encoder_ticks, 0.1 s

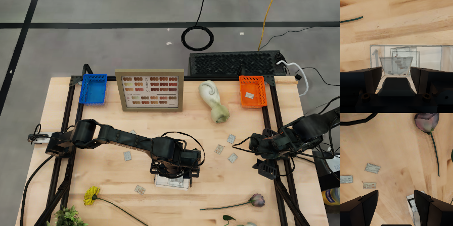R joints 24 46 45 -68 -1 45, -71 -308 165, -15 31 -94, -92 30 24, 49. L joints -7 133 111 -56 9 -92, -112 -26 74, -20 -18 -96, 11 97 -20, 46. Camera -275 -10 1047, 40 2 -91, 1 -100 -1
2326,2574,2565,1273,2037,2557,49,1964,3556,3306,1410,2152,998,46

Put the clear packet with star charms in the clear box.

2326,2574,2565,1273,2037,2557,48,1966,3539,3352,1340,2153,993,62
